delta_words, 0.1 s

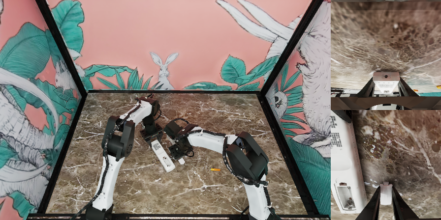R 68 865 410, -8 99 12, 86 1 51, 24. L -51 864 476, 19 93 -33, 85 2 52, 48. Camera 881, 0 78 63, 100 0 0

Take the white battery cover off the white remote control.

R right 1 up 1 tipaway 0 close 5 L left 1 down 8 away 1 tipaway 1 cw 1 tipleft 1 close 18
